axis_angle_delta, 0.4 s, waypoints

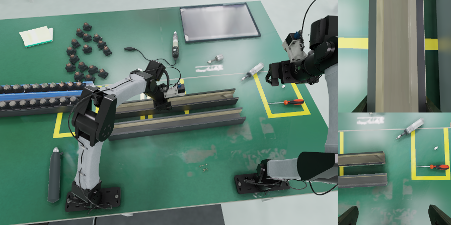R 271 -364 307, 45 0 -89, -1 -100 -1, 91. L 376 1 46, 6 -48 -88, -100 -5 -4, 57. Camera -125 35 837, 50 -3 -87, -9 -100 -2

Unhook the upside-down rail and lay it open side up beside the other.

right position: -0.2 0.1 0.2; rotation: -0.46 0.22 0.86 0.4; gripper: 9.2
left position: -1.1 0.0 -1.1; rotation: -0.04 0.98 -0.22 3.8; gripper: 1.7
